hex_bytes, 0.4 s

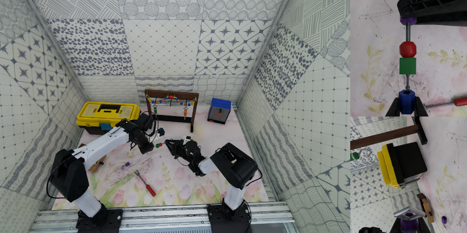R -29 758 436, -76 20 62, 1 96 -29, 16. L -124 735 390, 24 96 15, 51 0 -86, 17. Camera 876, 1 77 64, 100 -2 0

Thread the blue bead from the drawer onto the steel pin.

8097FF8007FB811801FD584B8058247F47FF826F6B
